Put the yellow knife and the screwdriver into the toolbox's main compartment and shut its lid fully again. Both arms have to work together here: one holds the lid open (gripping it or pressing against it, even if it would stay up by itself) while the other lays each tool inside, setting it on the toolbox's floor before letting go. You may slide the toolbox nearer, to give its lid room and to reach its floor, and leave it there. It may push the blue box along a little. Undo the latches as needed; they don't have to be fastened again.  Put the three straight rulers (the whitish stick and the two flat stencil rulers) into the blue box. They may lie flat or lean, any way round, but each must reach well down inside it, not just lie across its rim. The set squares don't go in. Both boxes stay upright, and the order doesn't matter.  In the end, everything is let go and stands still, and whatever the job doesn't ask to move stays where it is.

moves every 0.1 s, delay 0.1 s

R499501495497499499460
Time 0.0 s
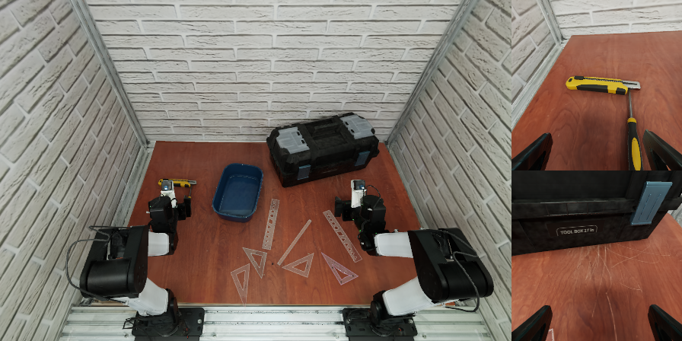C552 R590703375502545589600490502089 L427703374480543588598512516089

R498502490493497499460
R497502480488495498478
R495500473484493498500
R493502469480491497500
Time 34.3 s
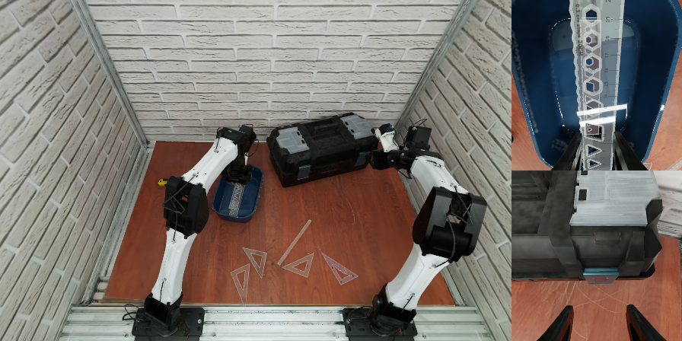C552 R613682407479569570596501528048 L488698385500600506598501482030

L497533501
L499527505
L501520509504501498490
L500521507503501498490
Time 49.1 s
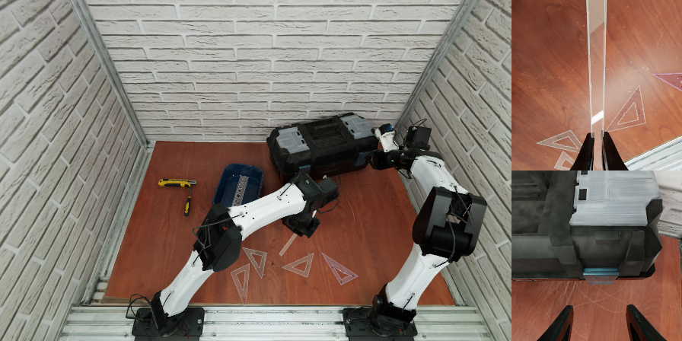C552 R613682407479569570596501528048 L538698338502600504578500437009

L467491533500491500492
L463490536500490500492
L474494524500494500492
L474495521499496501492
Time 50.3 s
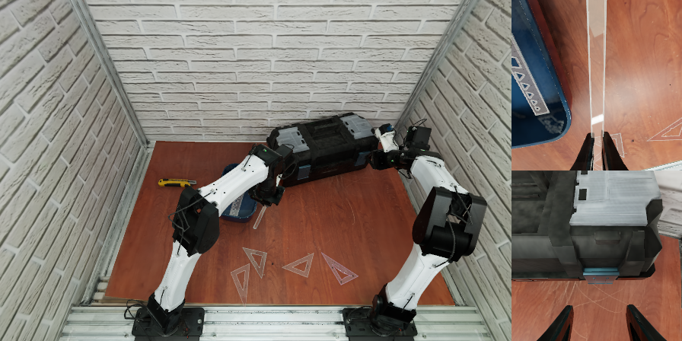C552 R613682407479569570596501528048 L512694363501600505592501460009

L473500524499495500492
L469501529499494500492
L476501524499495499492
L474506525498495500492
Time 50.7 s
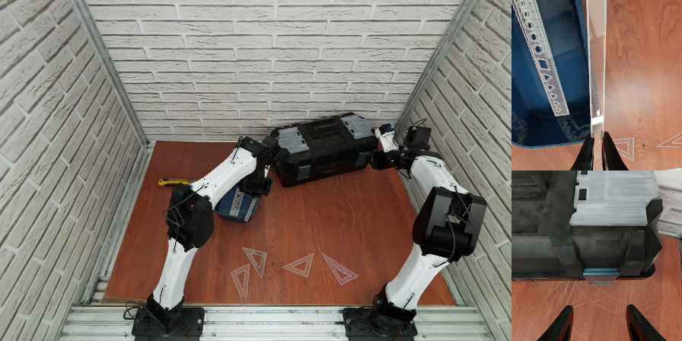C552 R613682407479569570596501528048 L503692370502600506594501467009

L473512524497495501492
L471514528497494501492
L477516521496496501492
L476525521495495501492
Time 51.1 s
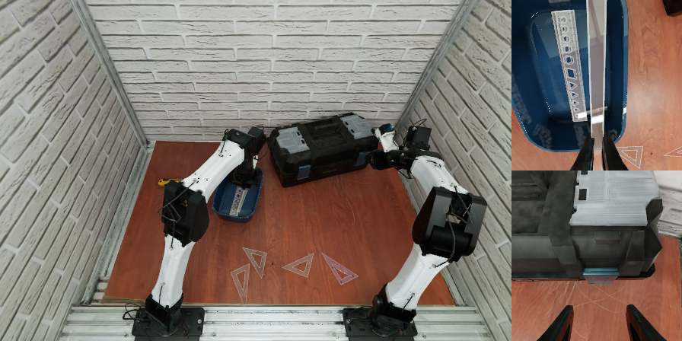C552 R613682407479569570596501528048 L495691378502600508597500474009

L477532520495496501492
L483530517496497501492
L491538513497499500492
L496545508
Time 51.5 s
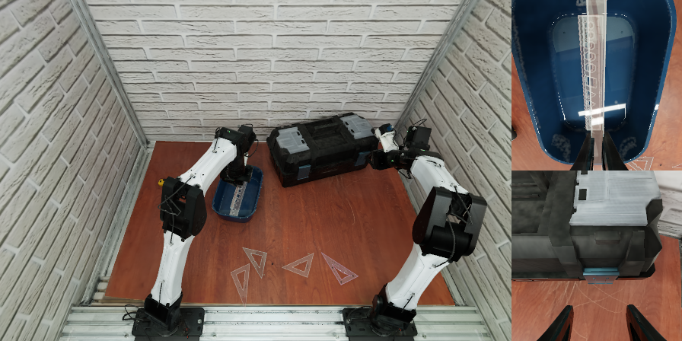C552 R613682407479569570596501528048 L488695383501600507598501480009

L499541504497501500492
L500539504
L501535508
L500538506
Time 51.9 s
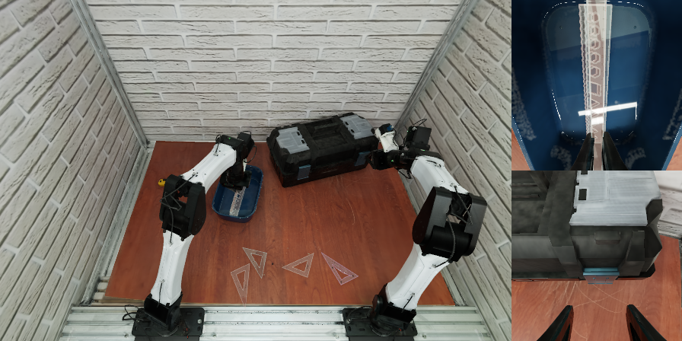C552 R613682407479569570596501528048 L487705383500600505598501480009

L500534505
L501530505
L500528504
L499528503
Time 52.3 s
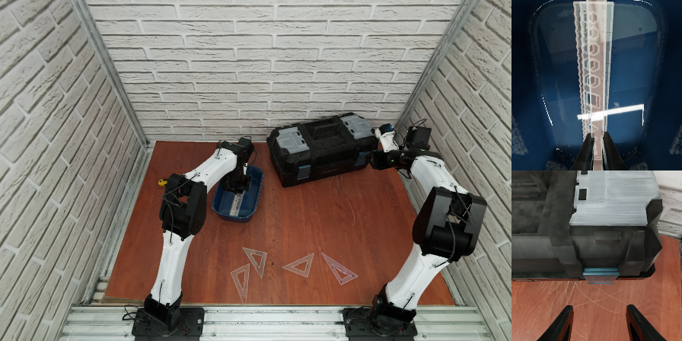C552 R613682407479569570596501528048 L487710384501600507598501480009

L499529501496501500492
L498529501496501500492
L498530500496501500492
L498530499496501501492
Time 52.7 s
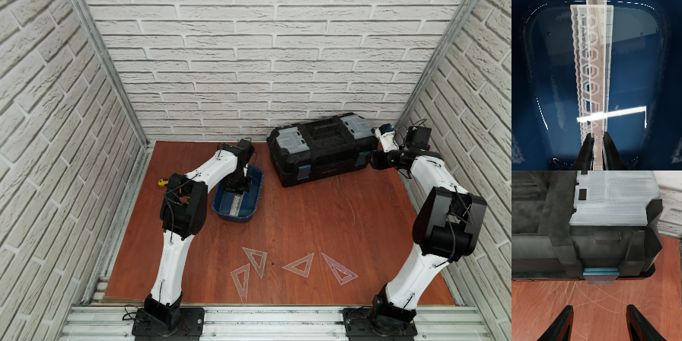C552 R613682407479569570596501528048 L488712385501600508598500480009

L498527499496501501492
L498524499496501501492
L497522499495501501492
L497521499495501501492
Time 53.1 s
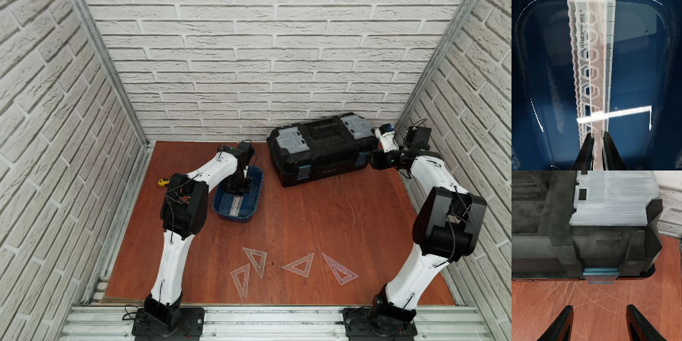C552 R613682407479569570596501528048 L488715385501600509598500480009

L496521498495501501492
L497519498495501501492
L498515499496501500492
L498508501
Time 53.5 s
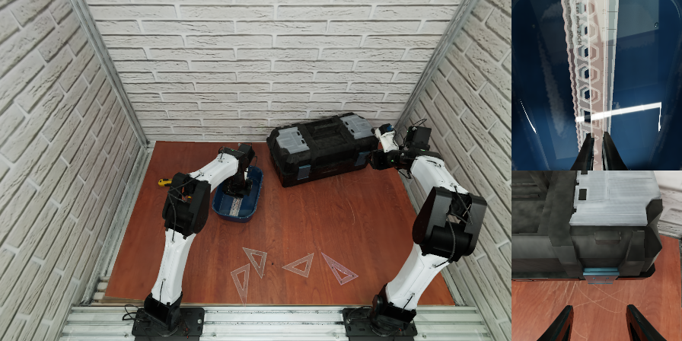C552 R613682407479569570596501528048 L487719384500600506598501479009

L499501502
hold
hold
hold
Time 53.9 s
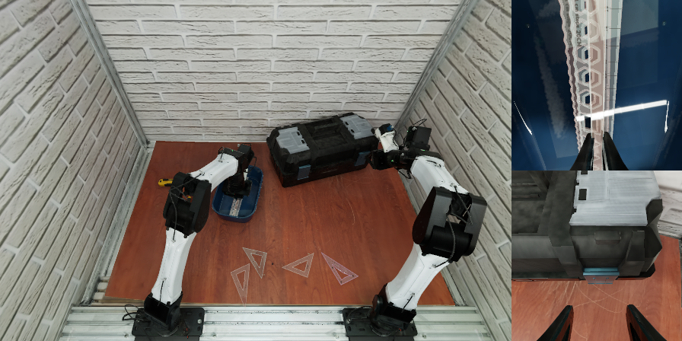C552 R613682407479569570596501528048 L487719384501600505598500479009

hold
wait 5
L499501499500499500540
L499501499500499500540
L499501499500500501528
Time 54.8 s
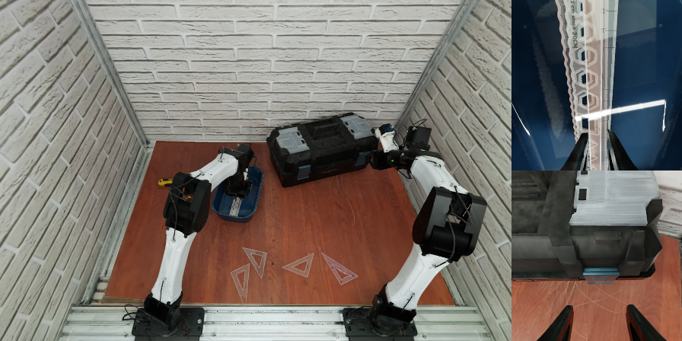C552 R613682407479569570596501528048 L488719384502600504598499479033

L498501499
hold
L499498499
L499498499
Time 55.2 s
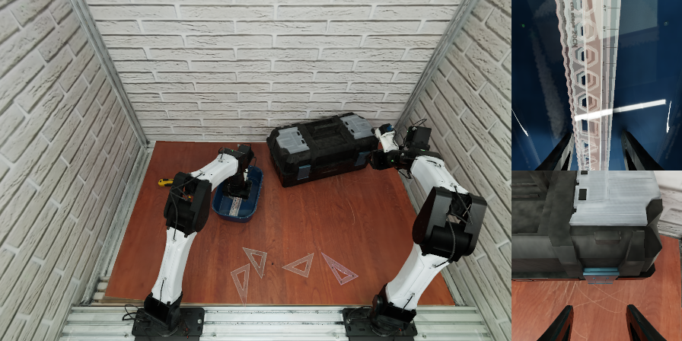C552 R613682407479569570596501528048 L487720384501600504598500479048

L500486499
L501474500
L501451501
L503429504
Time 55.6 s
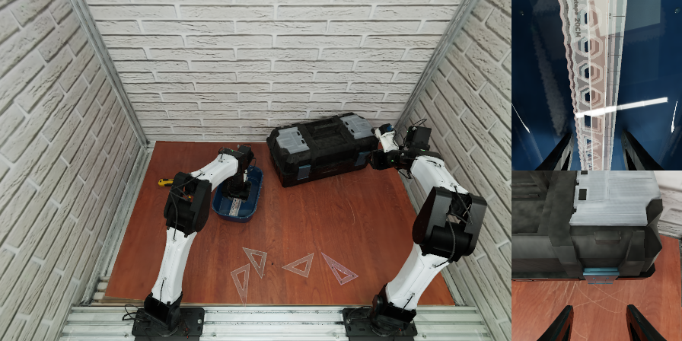C552 R613682407479569570596501528048 L487719383500600502598501479048

L507416502505500499500
L508415495505501500500
L517435483508502501500
L528452476513504502500
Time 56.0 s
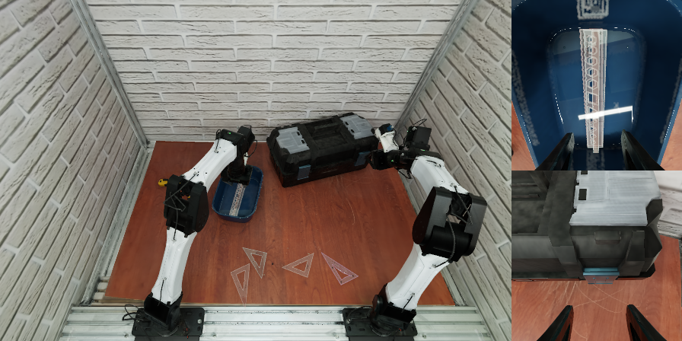C552 R613682407479569570596501528048 L489698388501600509598501479048

L530468476513504502500
L537472485519504500500
L540473497524502498500
L532475502523501497500
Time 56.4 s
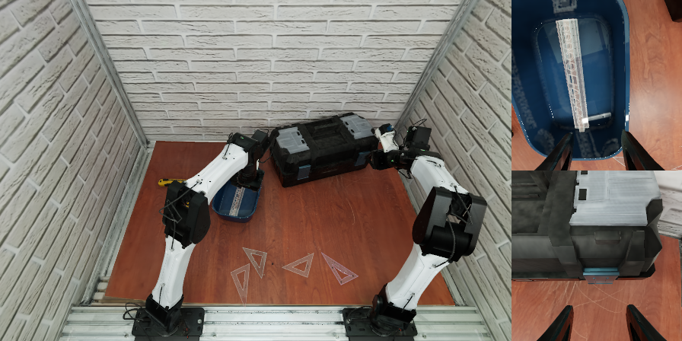C552 R613682407479569570596501528048 L498693378497599517596508472048

L537473506526499496500
L542472509528498494500
L535473510525497494500
L540472512526496492500
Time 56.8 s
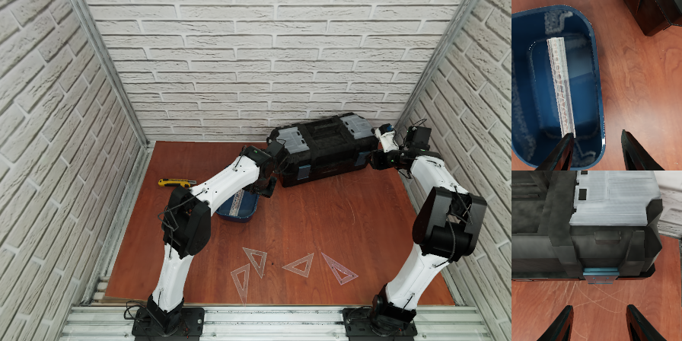C552 R613682407479569570596501528048 L508692375496594534595514471048

L542471515528494491500
L533472515525494491500
L538472515526494490500
L541474518527492489500
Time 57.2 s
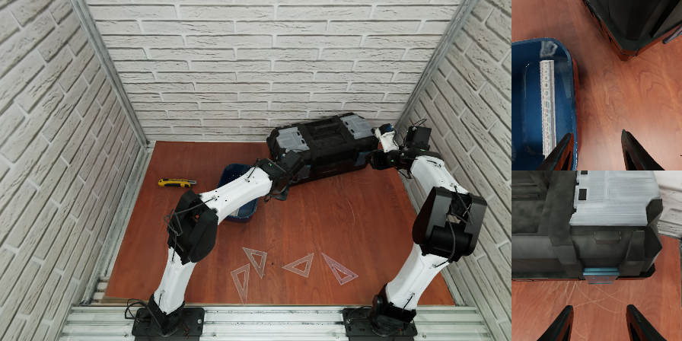C552 R613682407479569570596501528048 L519691376498586551595517475048

L533475517523493489500
L538481518523492489500
L540489519524491489500
L533494517519492492500
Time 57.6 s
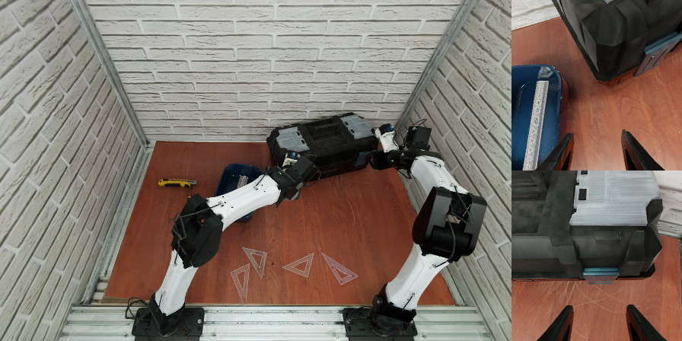C552 R613682407479569570596501528048 L529687379501574567597514482048

L536490516520493490500
L536482517521492489500
L536476519522492488500
L529476515518494489500
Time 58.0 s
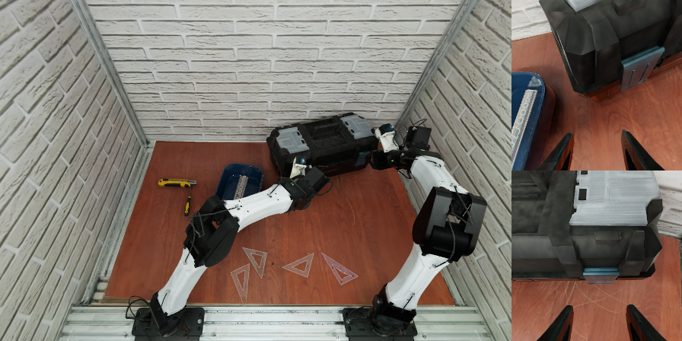C552 R613682407479569570596501528048 L537691382499564577598514489048

L525479511516495490500
L522480510514495491500
L523481511514495491500
L522483508512496491500
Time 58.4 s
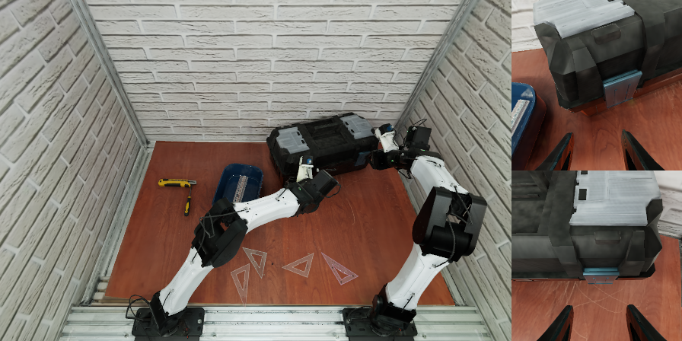C552 R613682407479569570596501528048 L543689385499555583599511494048

L520484506511497492500
L518484506511497492500
L518483506511497492500
L519483506510497492500
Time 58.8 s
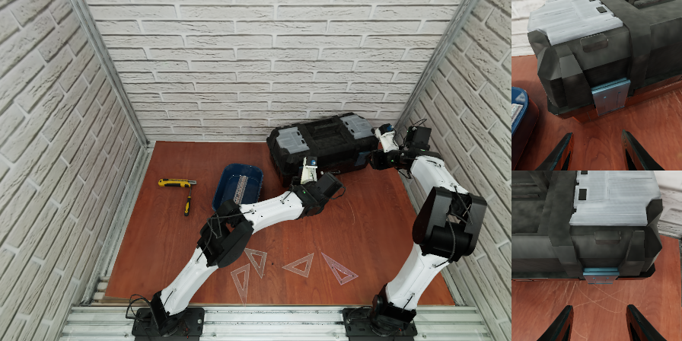C552 R613682407479569570596501528048 L546690386498550587600509497048

L517484504509498493500
L514484503507498494500
L511485502506499495500
L510485502505499495500
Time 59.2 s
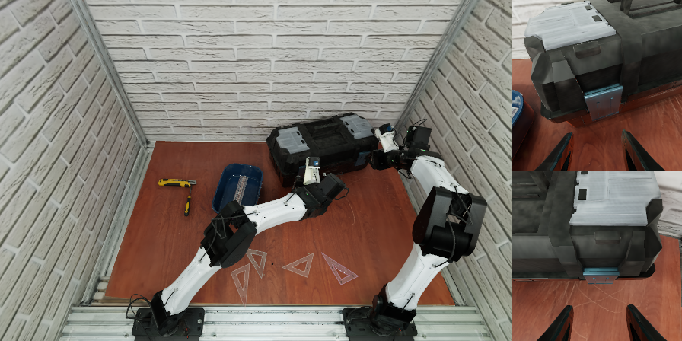C552 R613682407479569570596501528048 L548689387498546589600507499048

L509487501505499495500
L509487501505500495500
L508489501504500496500
L506493500503500497500
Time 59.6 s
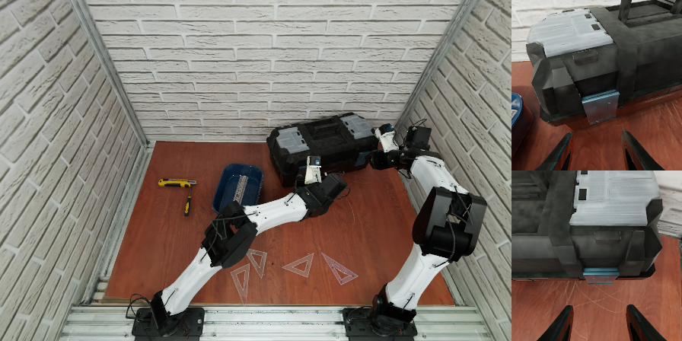C552 R613682407479569570596501528048 L550687387498544590600505500048

L503495501
hold
hold
hold
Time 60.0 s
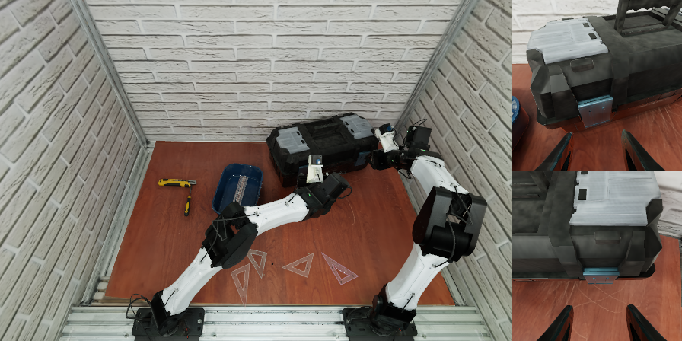C552 R613682407479569570596501528048 L551685387499541591600502500048

hold
L499502500
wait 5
R499504504500500500522 L499504505499500500522
R499508508500500500522 L498506510499501500522
R499513514500500500511 L498509517499501500512
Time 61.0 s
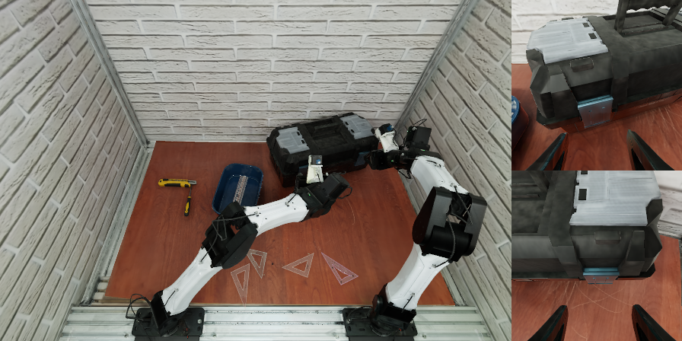C552 R613682407479569570596501528064 L551686387499541591600502500063

R499516518 L499508521
R498512520 L498506523
R497504518503500499500 L499502518
R497498517504500499500 L502500513
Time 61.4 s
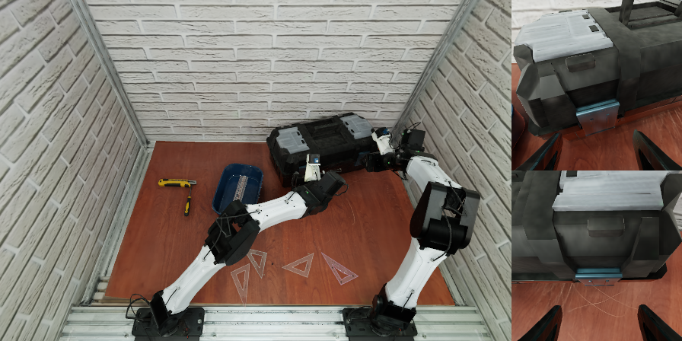C552 R613689409478571567596503528069 L550690392498542591600504501069

R498496516504501499500 L504498511500503498500
R498498516504501499500 L504499511500503498500
R497501515503501499500 L503500511
R497502514 L502501512
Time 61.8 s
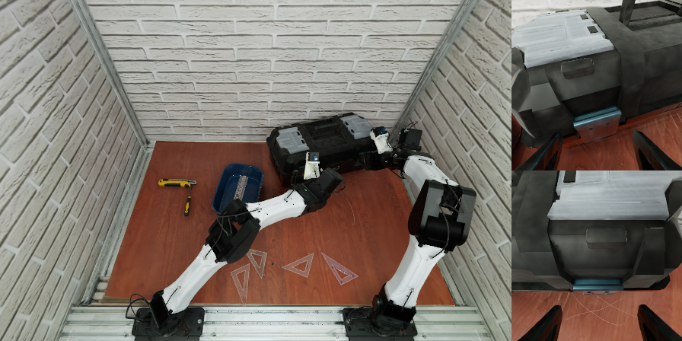C552 R613690412479570568596502528069 L550690395499542591600504499069

R497502515 L501501512
R498499513 L502500510
R499496511 L502498507
R499495509 L502497505
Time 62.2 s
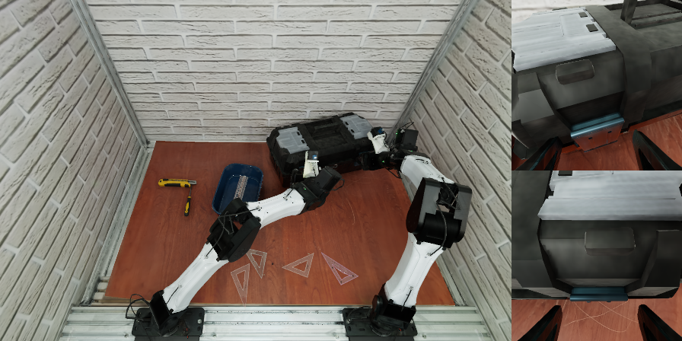C552 R612692414479570568596502528069 L550692397499542591600504499069

R499494508 L501497505
R499495508 L501497505
R499495508 L501497505
R499496507 L500498505
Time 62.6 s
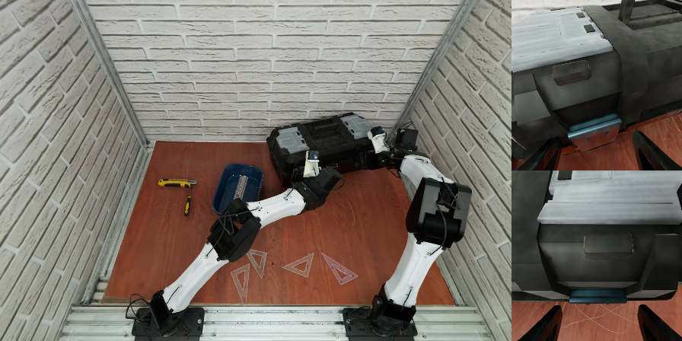C552 R612692415479569569596501528069 L551692397500542591600504498069

R500498504 L499498504
L499498504
L500498504
L500498504
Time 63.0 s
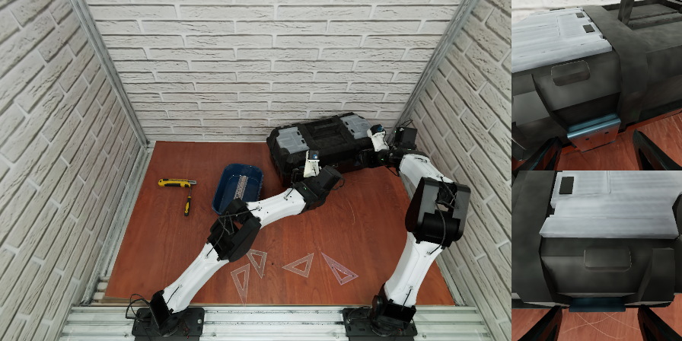C552 R612691416480568570596501527069 L551691397500543591600504498069

L499498503
hold
hold
hold
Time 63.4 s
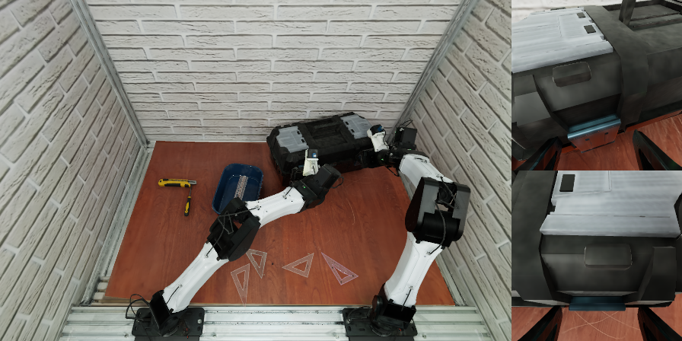C552 R612691416480569570596501527069 L551691398501543590600503498070

R500500500500500500495 L501499500501499500495
R500500500500500500495 L501499500501500500495
R500500500500500500494 L501499500501500499494
R500500500500500500494 L502499499500500499494
R500500500500500500494 L503499498500500499494
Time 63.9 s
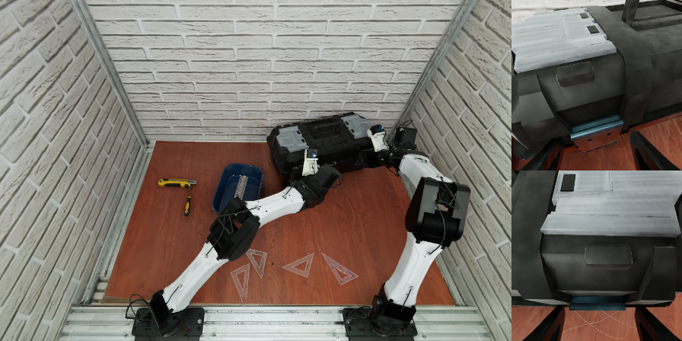C552 R612691416480569570596501527063 L550691399500543591600503499063

R500500500500500500494 L504499498500501499494
R500500500500500500494 L504499497500501499494
R500500500500500500494 L504499497500501499494
R500500500500500500494 L505500497500501499494
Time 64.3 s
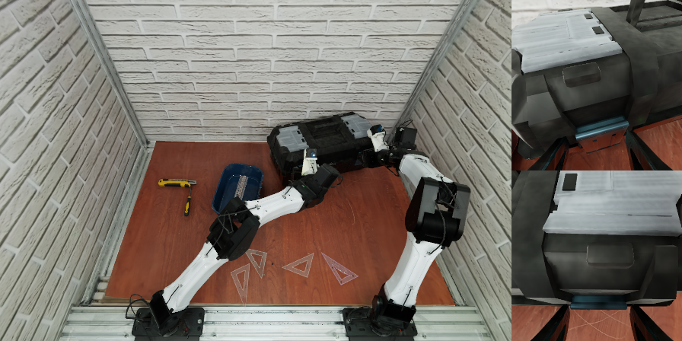C552 R612691416480569570596501527054 L549691399498542591600504500055

R500500500500500500494 L504500498500501499494
R500500500500500500494 L504500498500501499494
R500500500500500500494 L504500498500501499494
R499500499500499500494 L503500498500501499494
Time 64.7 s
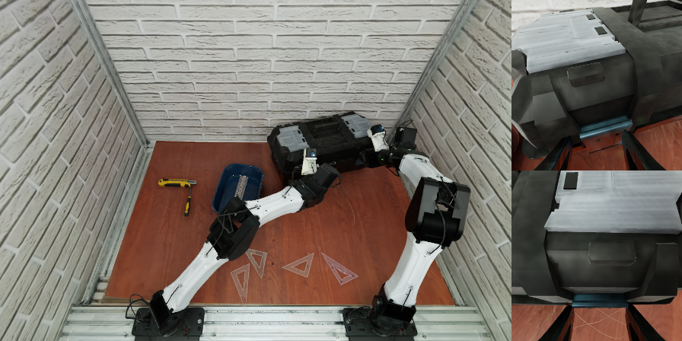C552 R612691416480568570596500527047 L549691399498542591600504500048

R498500499500499501495 L504500498500501498494
R498500498499499501495 L504500498500501498494
R498500498499499501507 L504500498500501498494
R497500498 L504500498
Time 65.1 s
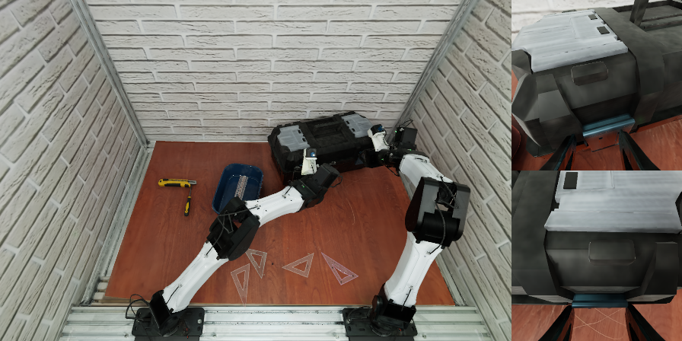C552 R613691416481568570596500526046 L549691399498542591600505500042

R497500498 L505500498
R497500498 L505500498
R497500498 L505500498
R497500498 L505500498
R497500498 L504500498
R497500498 L504500498
R497500498 L505500498
R498501494507499503500 L506501495507502500500
R500501490515499505500 L507501491515502502500
R500502487522499507500 L507502487514502502500
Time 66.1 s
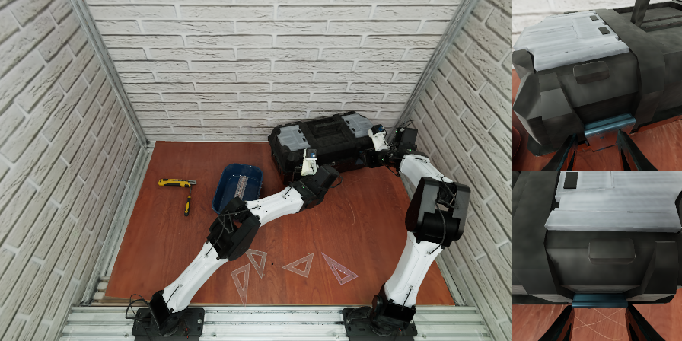C552 R613691416480566572596500527046 L549691399497538592600504501040

R500502486524499508500 L509501484508503503500
R500502487526499508500 L510503480502503504500
R500501487526499509500 L510505477499504505500
R500502486521499507500 L512508473498504506500
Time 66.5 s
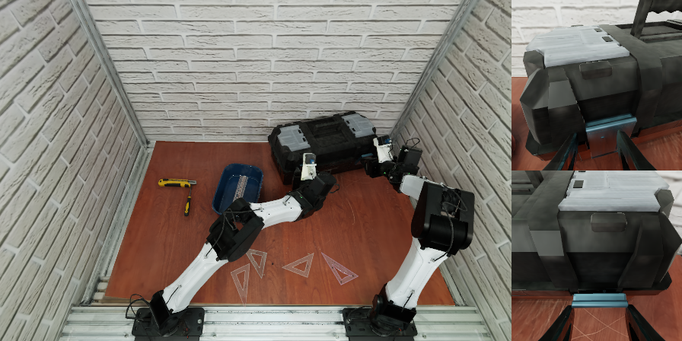C552 R614693412477546586596500526046 L548691399496527596600501503039

R501503485516499506500 L512511470497504506500
R501503487511499504500 L505509473497501506500
R501505487508498503500 L493509483498497507500
R498504484505498502500 L483505487499495507500
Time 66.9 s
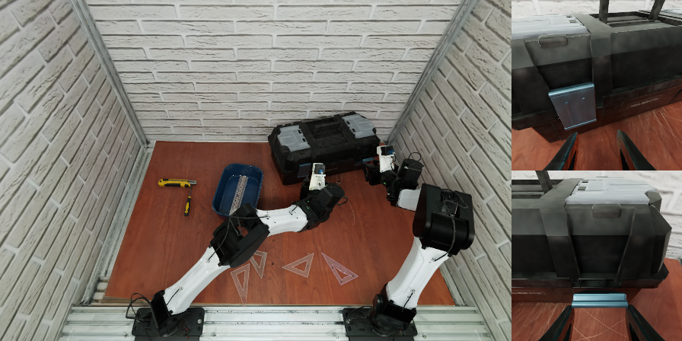C552 R614695409476534591597500526046 L557695390506529596600501494039

R496503480504499502500 L478502488499495507500
R493502470503500502500 L473499481499495507500
R490500462502501502500 L473489474501496505500
R489497457502503502500 L475478469502497503500
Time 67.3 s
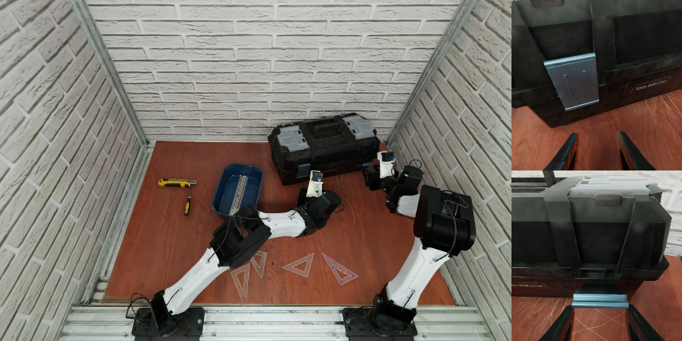C552 R614697403476532592597500526047 L554702386505532595600505493039

R489492458503503501500 L477473468504498501500
R490490459504503501500 L476476469504497501500
R491488460505504500500 L473481470503497502500
R491487462506504499507 L472485471502496504500
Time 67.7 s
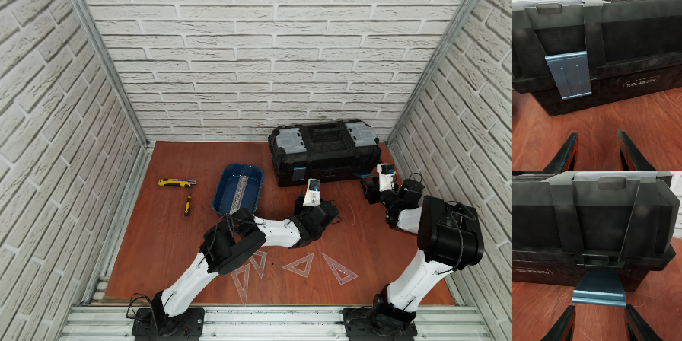C552 R610699390477534591597503524044 L551699376511531594599503488039

R493487463506505498500 L471486470502496504500
R496485466507507497500 L472485470503496504500
R500500500500500500507 L500500500500500500500
R500500500 L500500500500500500500
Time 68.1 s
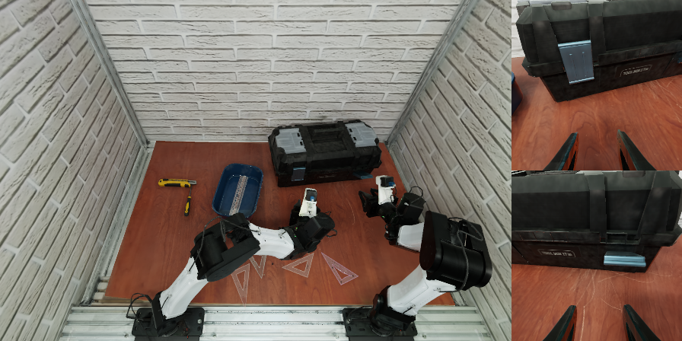C552 R605699378475534591597505525041 L548699366515531594599502484039

R503501504 L499501503
R502501494 L487506499499497505500
R503500494501503498500 L483509500499496507500
R504498495502504498500 L482509500499495508500
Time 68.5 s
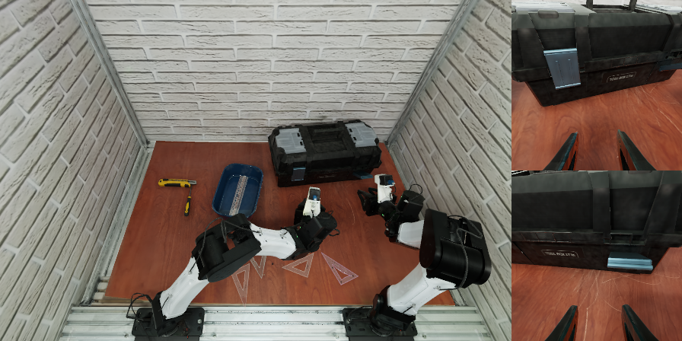C552 R604699380472536589596507527039 L553697367520529593598495480039

R505497496502504498500 L481509501499495509500
R505497496503504497500 L482509501499495509500
R506495499503504497500 L483508500499495508500
R506494501504503497500 L486505501499495507500
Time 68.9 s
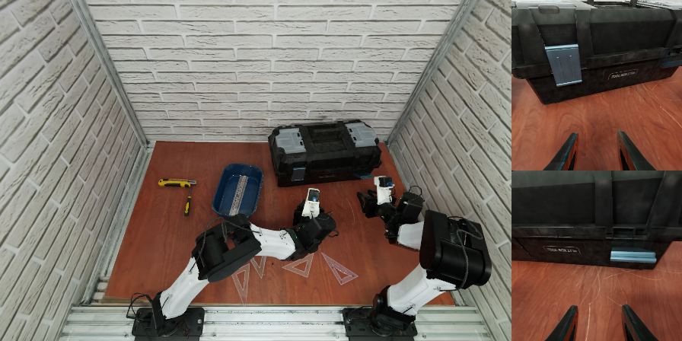C552 R604701378472537589596508527039 L552698366519530593598497481039

R506493503504503498500 L490501501500496505500
R504495502502502498500 L494498501500498503500
R503498501 L497496502
L499495501
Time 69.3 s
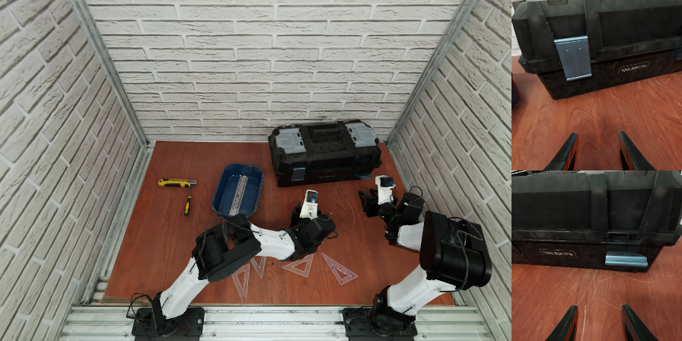C552 R605699379475535591597505524039 L549700366514532594599503484039

L501494501
R500502500 L501494500
L502494500
L502494500
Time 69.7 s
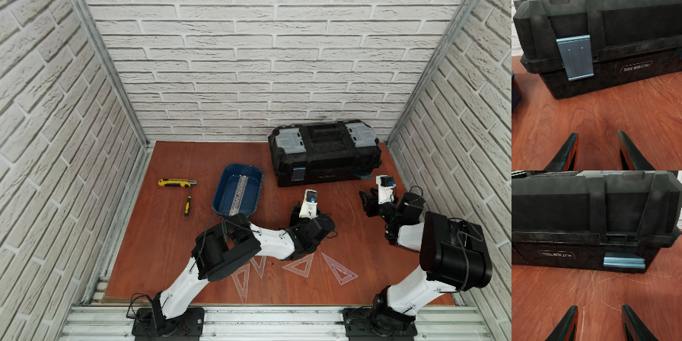C552 R605698379476534591597504524039 L548700367514532594599504484039

L502496500
L502498500
hold
hold
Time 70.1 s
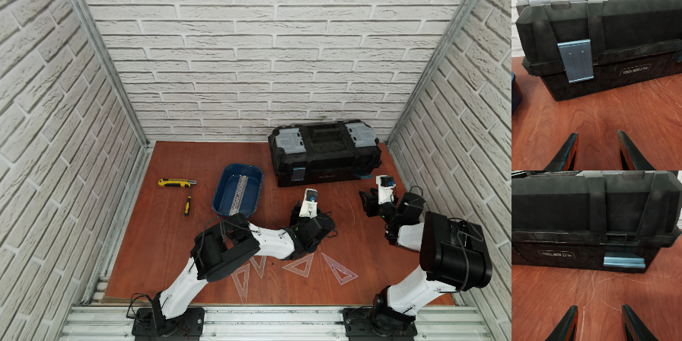C552 R605699379476534591597505524039 L548699367514532594599503484039

hold
hold
hold
hold
